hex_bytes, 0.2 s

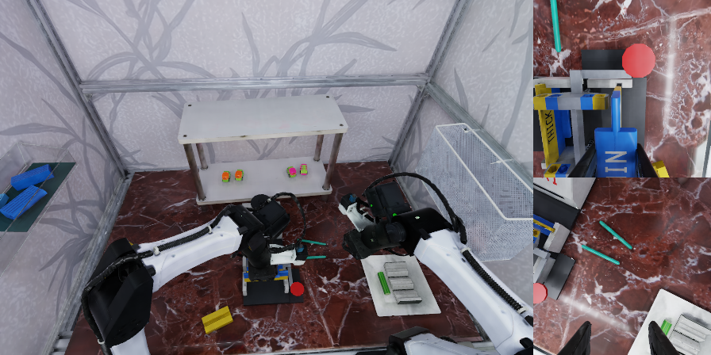R 229 645 385, -22 89 39, 88 1 47, 45. L 7 708 333, 26 97 1, 7 0 -100, 29. Camera 828, 0 72 70, 100 0 0

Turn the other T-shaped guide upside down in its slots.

8008008008008008007C68077F67E67FF80D7E2C92
